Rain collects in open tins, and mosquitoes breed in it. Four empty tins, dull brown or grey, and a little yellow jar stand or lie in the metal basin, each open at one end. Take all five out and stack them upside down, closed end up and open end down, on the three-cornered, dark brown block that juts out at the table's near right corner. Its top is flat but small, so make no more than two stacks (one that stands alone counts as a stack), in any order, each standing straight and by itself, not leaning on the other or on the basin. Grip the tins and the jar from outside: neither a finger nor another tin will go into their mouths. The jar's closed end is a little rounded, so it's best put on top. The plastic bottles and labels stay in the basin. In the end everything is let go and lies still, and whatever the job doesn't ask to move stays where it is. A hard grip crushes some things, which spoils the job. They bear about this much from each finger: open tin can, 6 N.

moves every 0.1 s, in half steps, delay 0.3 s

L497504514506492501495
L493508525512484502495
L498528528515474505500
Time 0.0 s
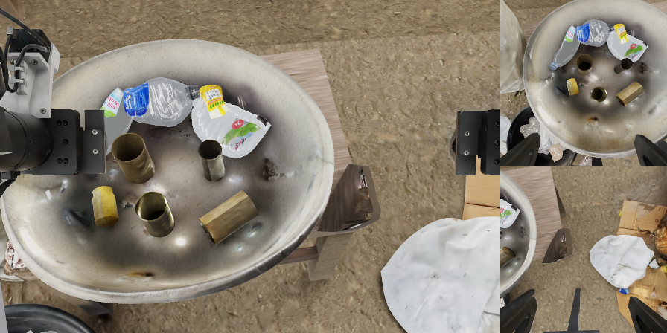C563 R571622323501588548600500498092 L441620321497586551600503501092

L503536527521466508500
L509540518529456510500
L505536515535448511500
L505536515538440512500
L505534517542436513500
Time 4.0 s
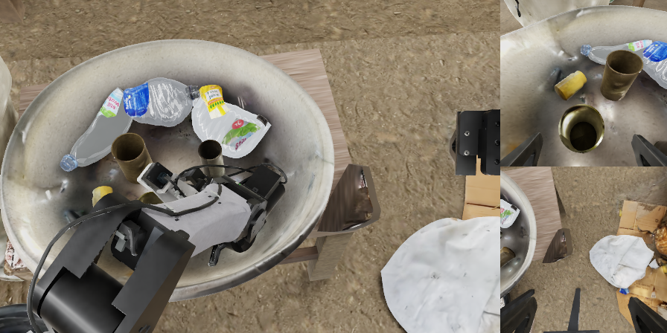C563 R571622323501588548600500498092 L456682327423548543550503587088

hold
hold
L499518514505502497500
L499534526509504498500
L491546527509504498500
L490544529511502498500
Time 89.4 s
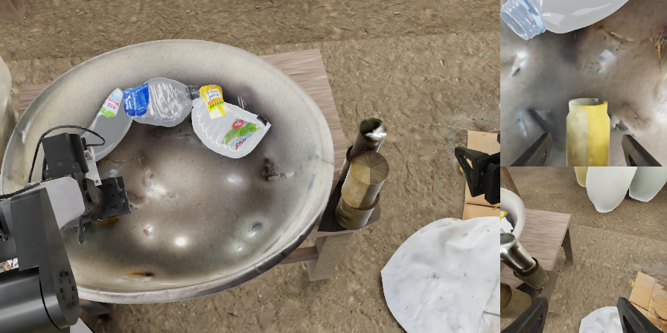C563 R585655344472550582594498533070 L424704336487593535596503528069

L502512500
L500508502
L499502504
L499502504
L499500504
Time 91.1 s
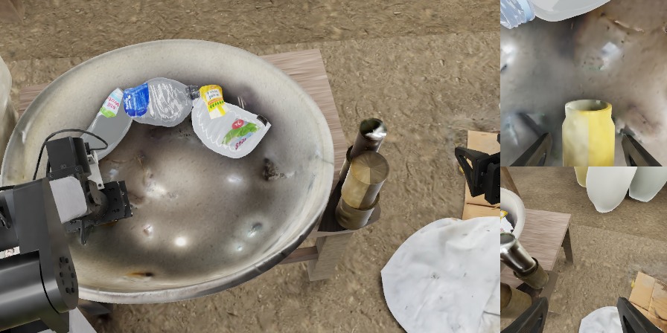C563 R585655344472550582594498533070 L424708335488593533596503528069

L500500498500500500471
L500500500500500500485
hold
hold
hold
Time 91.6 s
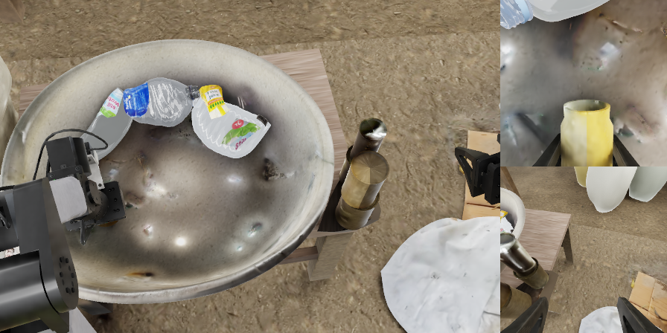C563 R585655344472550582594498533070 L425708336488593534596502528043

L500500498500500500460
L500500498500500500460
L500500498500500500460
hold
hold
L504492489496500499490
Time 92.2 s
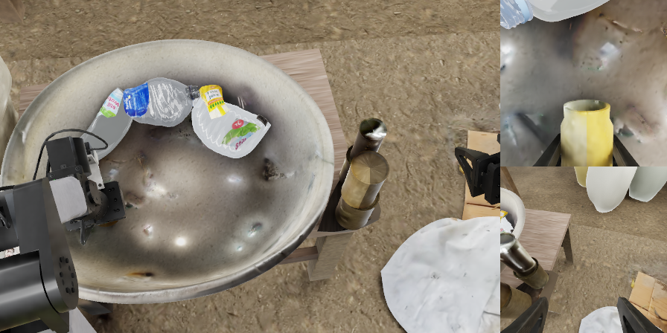C563 R585655344472550582594498533070 L425708336488593534596502528042

L509484477491500496490
L512458472489498494490
L514432470488494489490
L528396483495490485490
L538370495502486478490
L558366495504480468490
L578372489504476460490
L589394481499474453490
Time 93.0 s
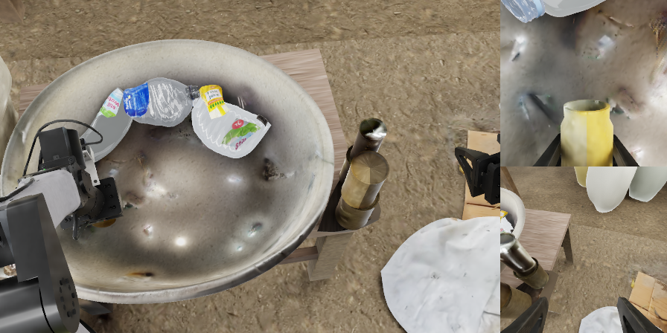C563 R585655344472550582594498533070 L426696334491595530595499531042

L593406476496472448490
L593414476493470445490
L594414478491470443490
L598414479489470443490
L600414479487472442490
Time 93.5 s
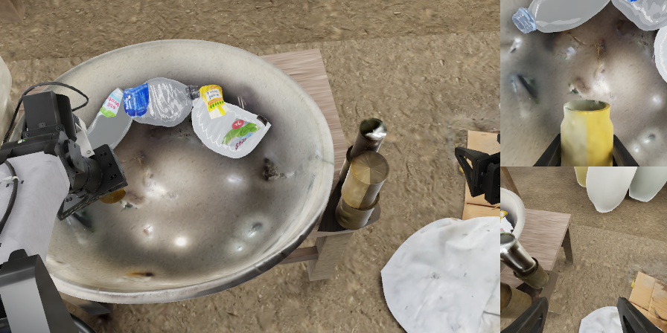C563 R585655344472550582594498533070 L438675334507594534587477544042

L604416478485474444490
L606416478483476444490
L608418479479478443490
L608418479476478444490
L606424478474482446490
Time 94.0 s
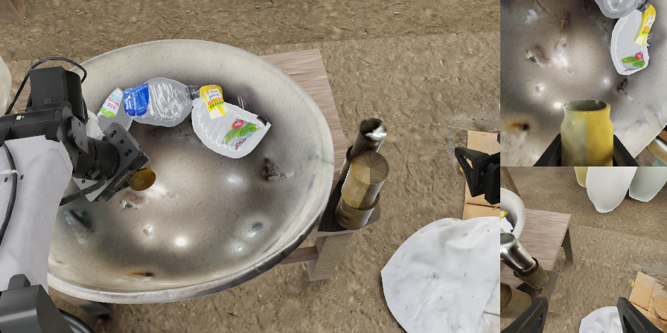C563 R585655344472550582594498533070 L455662334529590531569458559042

L602432478470484447490
L580450479474488458490
L579458481469490459490
L585462482465490460490
L575468484468494465490
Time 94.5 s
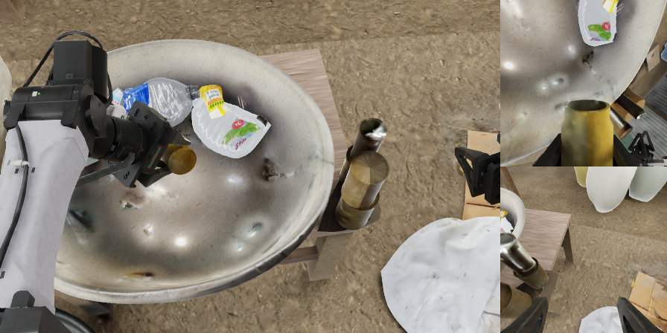C563 R585655344472550582594498533070 L472649334550582527550447569042

L579464483466494465490
L581462484463494462490
L570466486465496469490
L579466483462498468490
L583466482458498467490
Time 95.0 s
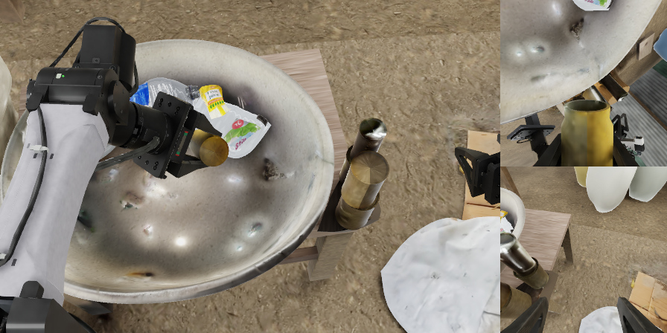C563 R585655344472550582594498533070 L485644333563576517538451578042

L571472482463498470490
L577472483459498469490
L581470484453498470490
L568472487460500474490
L577476483456502475490
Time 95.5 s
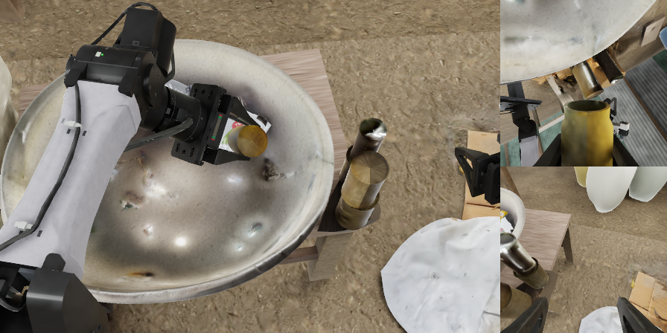C563 R585655344472550582594498533070 L499641332573568505531461587042

L579476481450502474490
L564478484458500477490
L573482480455504479490
L577484483453506480490
L570482487458506484490
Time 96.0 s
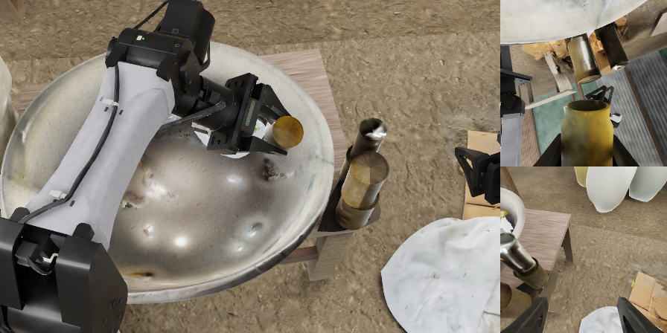C563 R585655344472550582594498533070 L513639332580559491529476593042

L576492485460510486490
L577498483462510488490
L583500484464512489490
L578504485469514490490
L567502491475512491490
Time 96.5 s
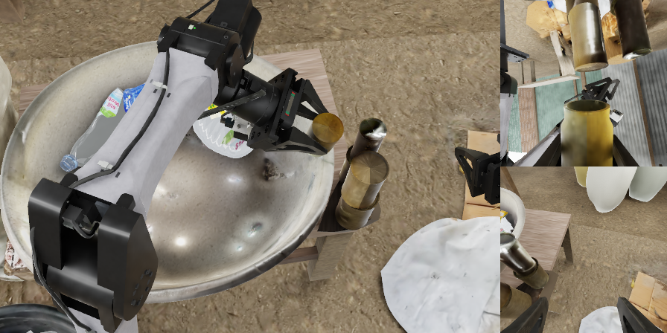C563 R585655344472550582594498533070 L526639333583552478532490594042

L552500494481510492490
L541498490483508493490
L531498488483506495490
L523502486483506495490
L519506487483504495490
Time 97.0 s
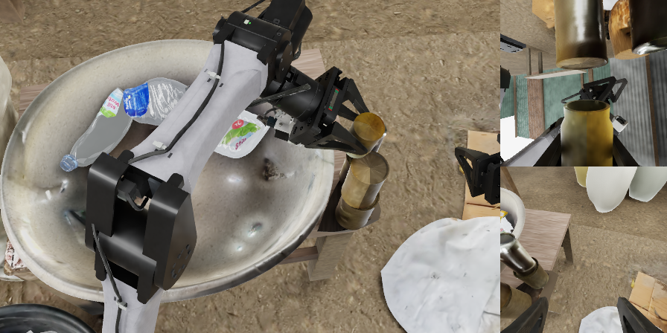C563 R585655344472550582594498533070 L539641334582549469538494592042

L515510487482504496490
L513512486482504496490
L515516487482504496490
L515514489485504495490
L513506488485504495490
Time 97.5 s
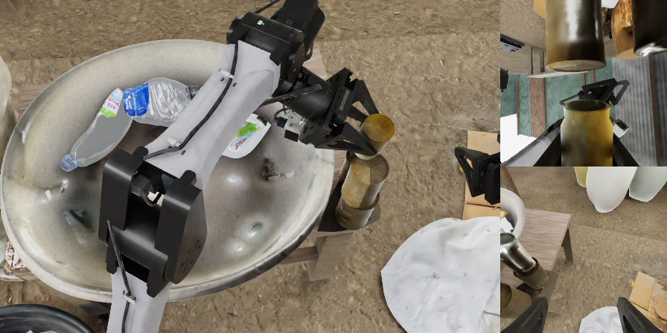C563 R585655344472550582594498533070 L542643334581548467540496592042

L511502488487504493490
L510500490487502493490
L508496489487502493490
L509496487487502493490
L509496487487504493490
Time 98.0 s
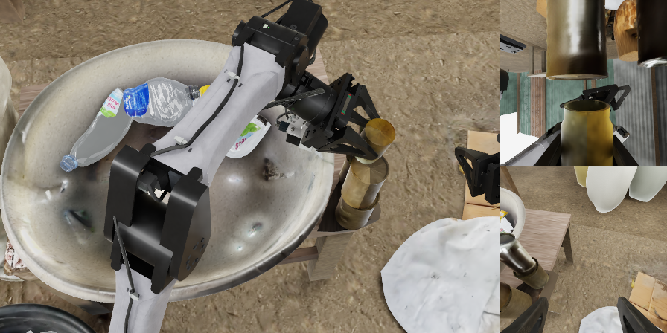C563 R585655344472550582594498533070 L543645334581548466540498592042

L508498489489504494490
L505502493493502496490
L501498496
L498494498
L498496498
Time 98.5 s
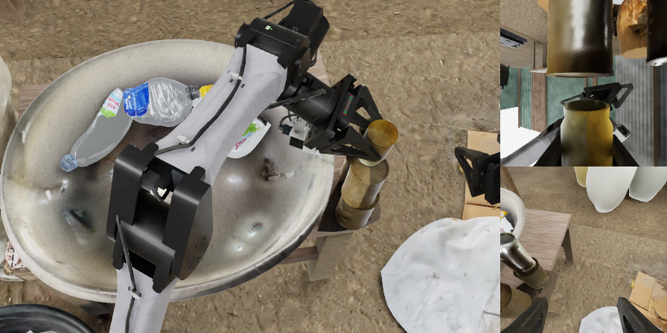C563 R585655344472550582594498533070 L544645333581545463541501591042

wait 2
L502502498503500496490
L506506499505500493490
L507514497504500491490
L505510495504500491490
L503498495506500491490
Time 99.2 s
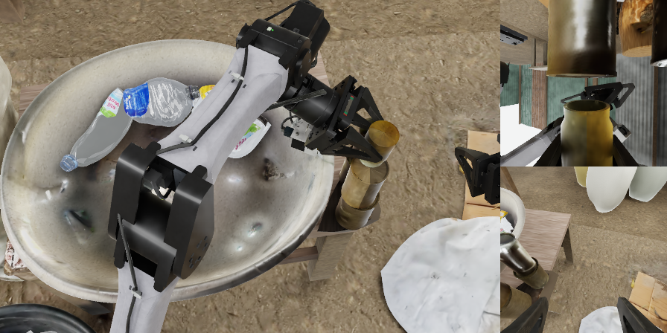C563 R585655344472550582594498533070 L544646333582543462541502591042

L501488496508500489490
L497492493507500493490
L495498493507500497490
L495500495
L495500495
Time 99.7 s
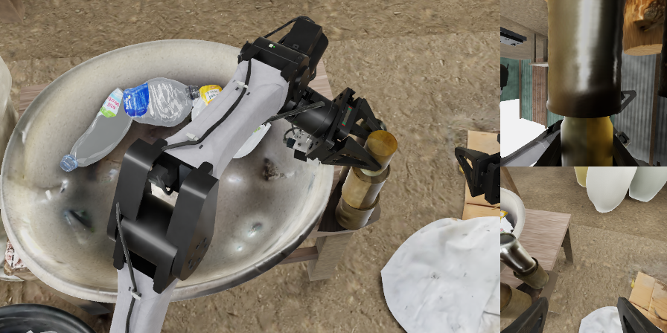C563 R585655344472550582594498533070 L545651332583539461541503591042

L495500497
L493500496
L493500496
L493500496
L495500497
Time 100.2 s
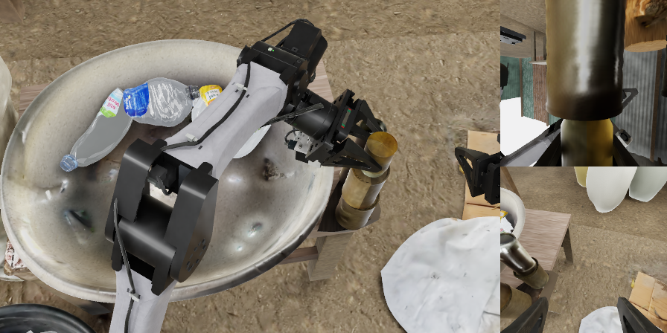C563 R585655344472550582594498533070 L545651332584537460542502591042

hold
hold
hold
hold
hold
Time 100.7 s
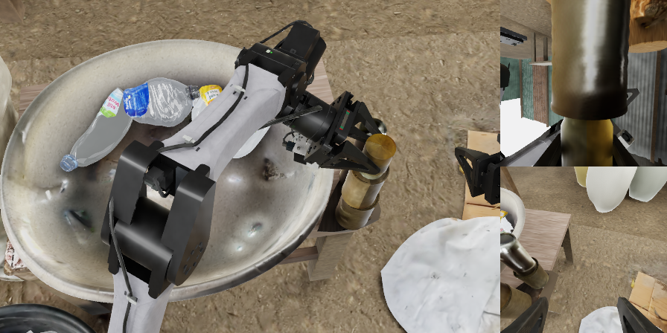C563 R585655344472550582594498533070 L544651331584539461541501591042

hold
hold
hold
L500500500498500498528
L500500500498500498528
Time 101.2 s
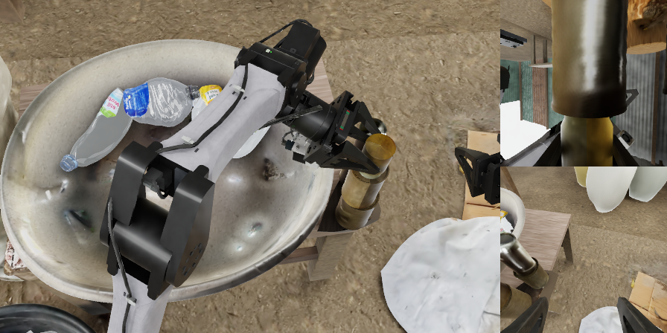C563 R585655344472550582594498533070 L544651331583540462541501591042

L500500500498500500525
hold
L500496502
L502496502
L493488496496500499500
L482482490493502503500
L471464492491502502500
L462446494491504502500
L460434516498500500500
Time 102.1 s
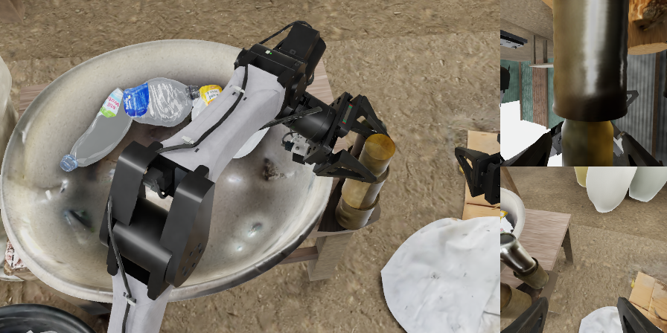C563 R585655344472550582594498533070 L544651330583540461541502591069

L459440531500498498500
L471478521494498499500
L482516509485500503500
L492538498481502504500
L496536499483502505500
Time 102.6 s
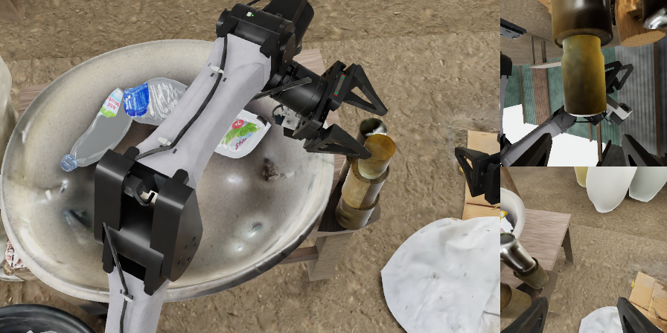C563 R585655344472550582594498533070 L538634334585540466541492591069

L497532504485502503500
L499530504485502501500
L499524504488500500500
L497508504494500499500
L498496502
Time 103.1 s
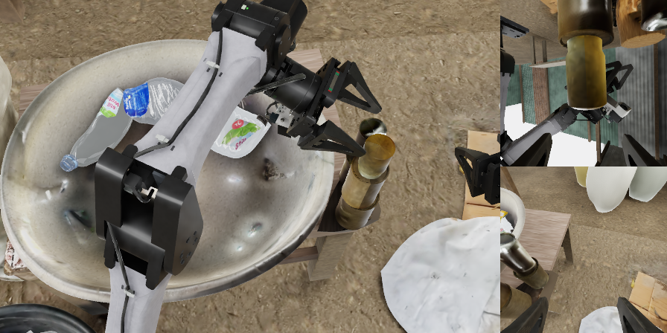C563 R585655344472550582594498533070 L538638333583541463542498591069

hold
hold
hold
hold
hold
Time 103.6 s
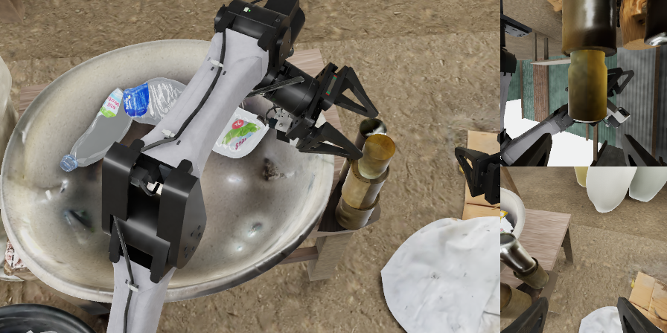C563 R585655344472550582594498533070 L537639334583539461542501591069

hold
hold
hold
hold
hold
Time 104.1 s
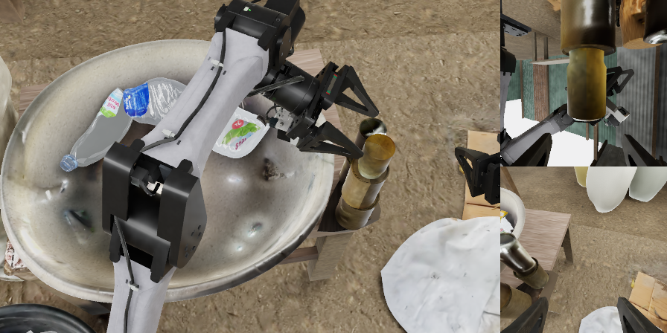C563 R585655344472550582594498533070 L537639334584539461542500591069

hold
hold
hold
hold
hold
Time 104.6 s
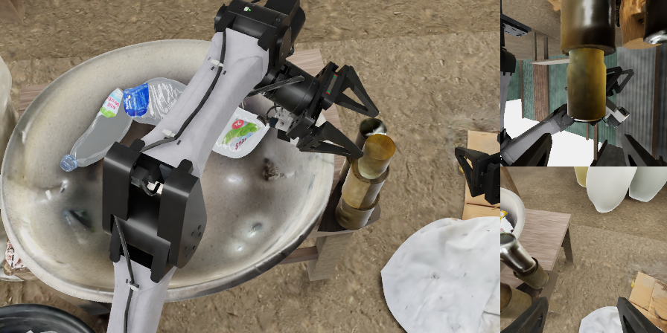C563 R585655344472550582594498533070 L537639334584539461542500591069

hold
hold
hold
hold
hold
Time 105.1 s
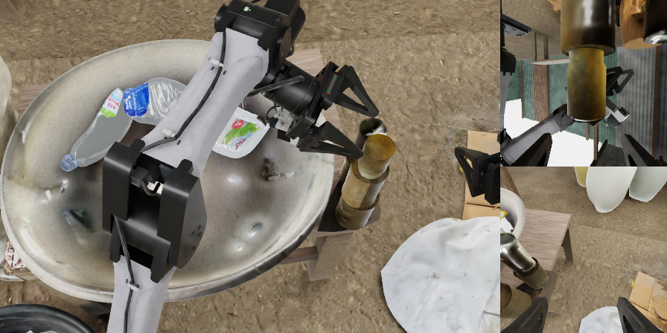C563 R585655344472550582594498533070 L537639334584539461542500591069

done
